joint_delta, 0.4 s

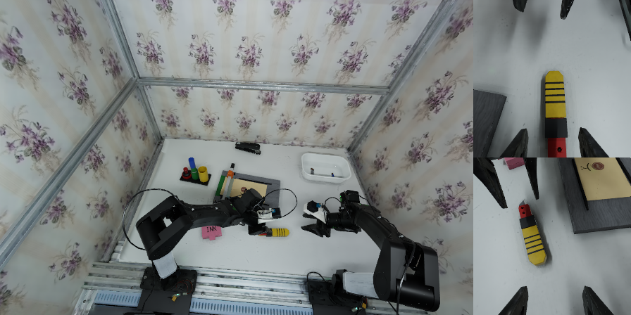R joints -9 79 40 -45 -50 -80, 230 -207 96, 17 75 -64, 97 -25 -3, 50. L joints -50 98 51 -3 26 27, 209 -59 78, 4 -73 -69, -100 -5 0, 48. Camera -127 58 889, 65 4 -76, 7 -100 1

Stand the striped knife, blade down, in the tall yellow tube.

R448388504475590691501 L434618738200363492501
